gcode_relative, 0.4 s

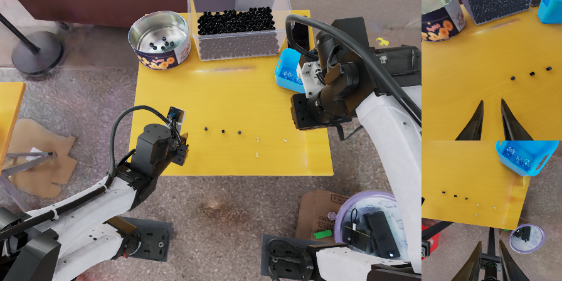R 298 -159 207, 19 7 -98, 25 -97 -2, 25. L 291 135 50, 73 -19 -66, -27 -96 -2, 26. Camera 55 -5 713, 32 8 -94, 12 -99 -4

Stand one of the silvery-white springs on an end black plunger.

T1 G91 G1 X11.4 Y43.0 Z-70.0 A-3.0 B9.1 C9.2 S25.8
T2 G91 G1 X-8.3 Y63.6 Z43.7 A3.2 B12.2 C4.1 S25.6
